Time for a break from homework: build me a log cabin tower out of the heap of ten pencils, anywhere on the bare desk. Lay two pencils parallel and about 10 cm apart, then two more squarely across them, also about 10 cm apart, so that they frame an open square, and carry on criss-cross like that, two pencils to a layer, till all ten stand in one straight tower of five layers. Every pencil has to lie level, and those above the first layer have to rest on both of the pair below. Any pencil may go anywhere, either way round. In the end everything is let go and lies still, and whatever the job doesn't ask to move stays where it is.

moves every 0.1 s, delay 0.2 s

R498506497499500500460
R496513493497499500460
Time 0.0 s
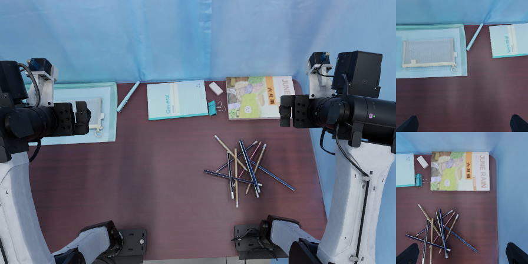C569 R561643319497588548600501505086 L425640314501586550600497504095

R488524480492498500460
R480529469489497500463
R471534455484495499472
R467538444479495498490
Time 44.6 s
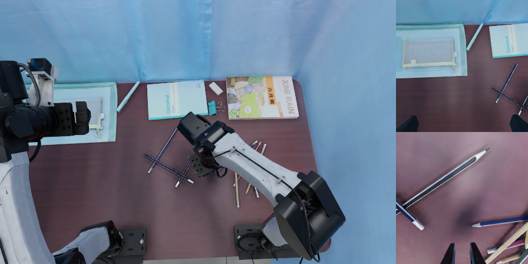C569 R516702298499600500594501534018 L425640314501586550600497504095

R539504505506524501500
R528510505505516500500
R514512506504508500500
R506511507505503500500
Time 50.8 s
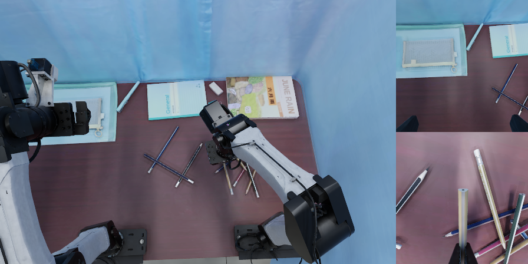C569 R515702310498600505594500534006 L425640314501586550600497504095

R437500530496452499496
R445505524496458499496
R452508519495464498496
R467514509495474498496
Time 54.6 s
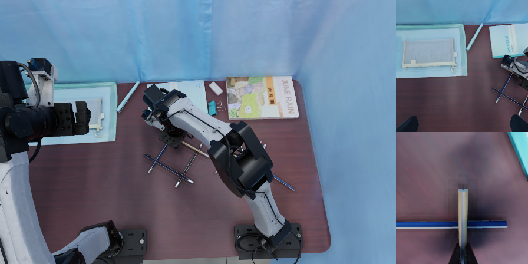C569 R485714325500600499549501587006 L425640314501586550600497504095

hold
hold
R500501499499500500514
R500501499499500500514
R500501499499500500511
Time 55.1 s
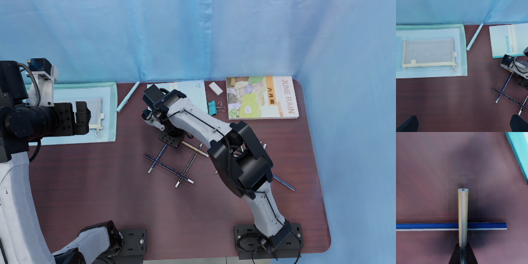C569 R485714325499600499549501587007 L425640314501586550600497504095

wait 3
R501492500
R501484501
R501472500
R501461502
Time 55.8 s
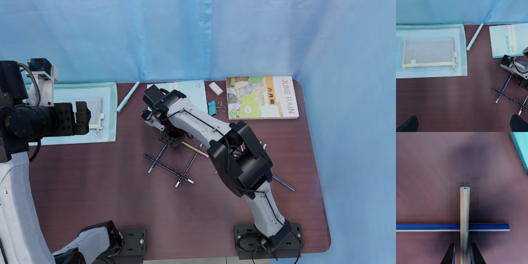C569 R485714324500600498549502587018 L425640314501586550600497504095

R519463497501505500500
R536468491501509499500
R560473485500516498500
R574476485500522497500
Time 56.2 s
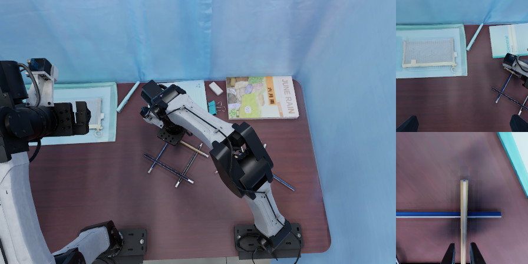C569 R488708323501600497550503586018 L425640314501586550600497504095

R579482485500526497500
R578487485501527497500
R569492486501524497500
R560494490503521498500
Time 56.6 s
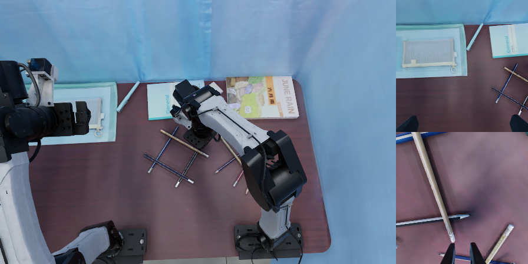C569 R513704317503600491569504572018 L425640314501586550600497504095

R542501496504514499500
R531507498505509499500
R517510503505505499500
R508509505506502499500
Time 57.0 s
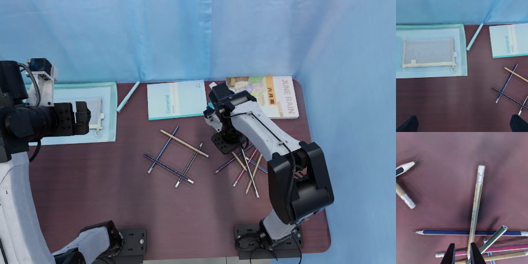C569 R529706313503599488582504557018 L425640314501586550600497504095

R503502508506501500500
R503499508505501500500
R503497506505501499500
R504497505504501499500
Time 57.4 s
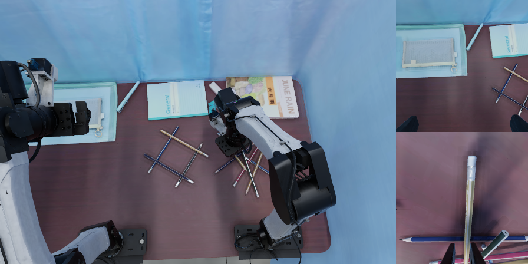C569 R530710313503599489582504556018 L425640314501586550600497504095

R504496503503501499500
R505496503503501499500
R504496502503501499500
R504496503503501499500
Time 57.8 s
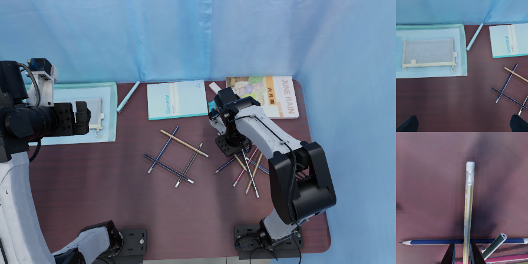C569 R530710313502599490582504556018 L425640314501586550600497504095

R505496502503501499500
R505496502503501499500
R505496502503501499500
R504495502503501499500
R504495503503501499500
R504495503503501499500
R504495503503501499500
R504494503
R504494503
R504494503
R504495503
R504495503
R503495502
R502495502
R502495502
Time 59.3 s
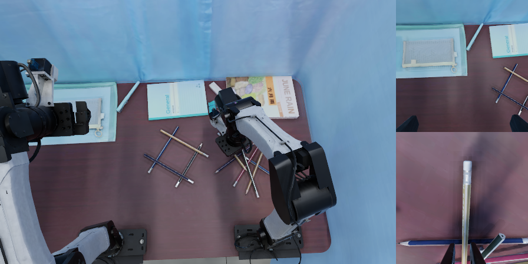C569 R530710314503599490583503556018 L425640314501586550600497504095

R502495502
R502495502
R503499502
R503502501
R503505501
R503506502
R502506503
R502507503
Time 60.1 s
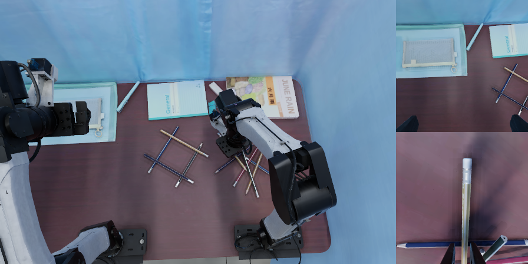C569 R531712313503600491583503556018 L425640314501586550600497504095

R502509502
R502508502
R502506502
R502504502
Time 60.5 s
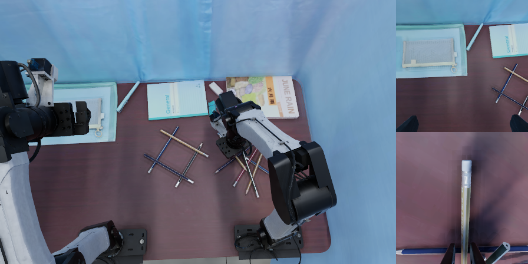C569 R531714313503600492583502556018 L425640314501586550600497504095

R502504501
R503503500
R503503500
R503503500
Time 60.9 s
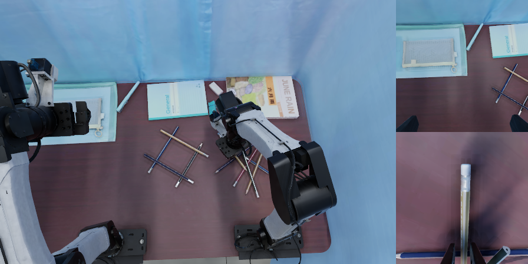C569 R530714314502600493583502556018 L425640314501586550600497504095

R503503500
R503503500
R503503500
R502503500
R502503499
R501502499
hold
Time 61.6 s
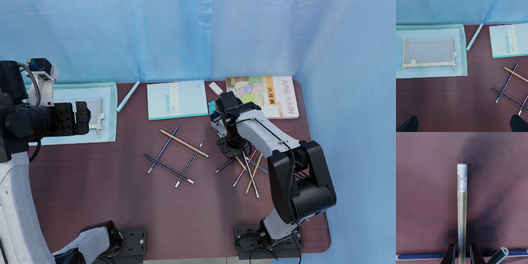C569 R531714314503600493583501556018 L425640314501586550600497504095

hold
hold
R500500500500500499482
R500500500500500499482
R500500500500500499495
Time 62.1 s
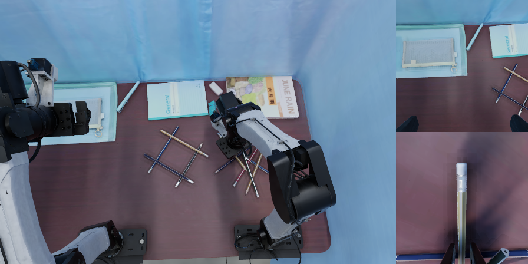C569 R531715314503600493583501556006 L425640314501586550600497504095

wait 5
R500493500
R500486500
R499474500
R497463501
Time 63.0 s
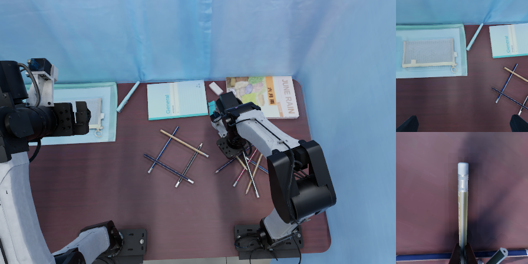C569 R532714314505600493583500556006 L425640314501586550600497504095

R481463502501508502496
R466467500502514502496
R445474500503527503496
R432481499503538503496
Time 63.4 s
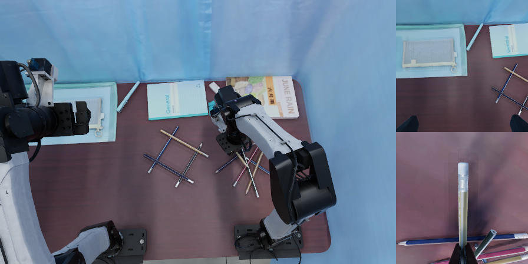C569 R528706315505600493585499553006 L425640314501586550600497504095

R425489501502549503496
R423494501502556503496
R423495501502559503496
R424495502503560503496
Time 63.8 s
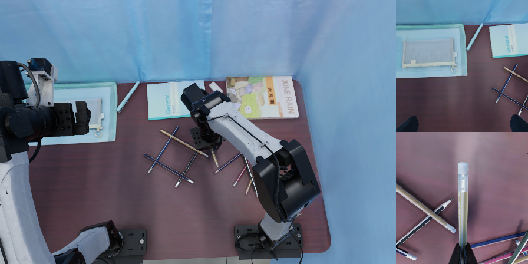C569 R504703316502600496598499521006 L425640314501586550600497504095

R431497502502554502496
R439499501502547501496
R457505499500536501496
R471509498500527500496
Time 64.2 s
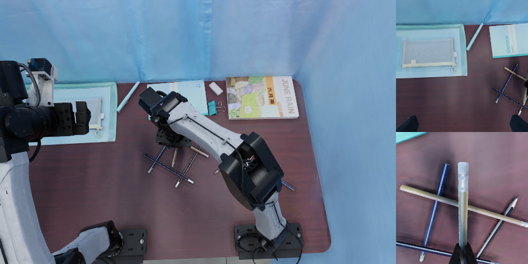C569 R479704317499600500596501473006 L425640314501586550600497504095

R487510498499518500496
R493510500500511500496
R495504501501506501496
R495500501501503502496
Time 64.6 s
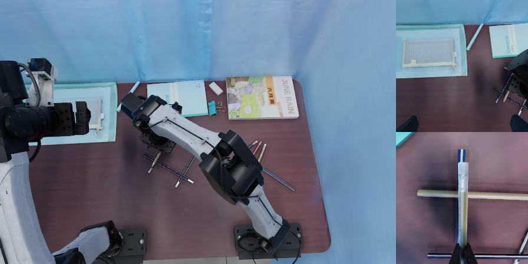C569 R473708316501600499588499453006 L425640314501586550600497504095

R496500500
R497500499
R497500499
R498500499
